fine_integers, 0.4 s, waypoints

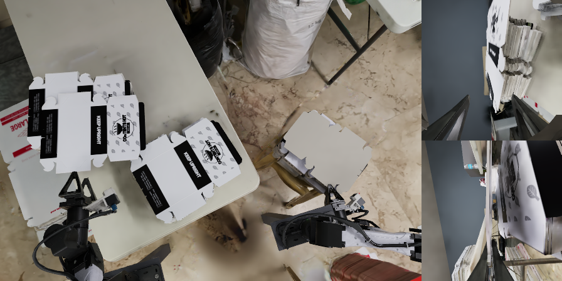R 103 -483 -122, 99 -10 -5, -4 5 -100, 2. L 348 338 176, 97 -16 -19, -19 4 -98, 69. Camera 165 -19 1028, 22 -5 -97, -28 -96 -1
10337,-48264,-12245,-11584,13429,-12305,222,34782,33797,17579,-12540,14849,-12162,6939

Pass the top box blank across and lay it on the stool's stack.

10544,-47816,-13086,-11653,13311,-12897,0,34472,33551,15349,-12346,15419,-11823,6964
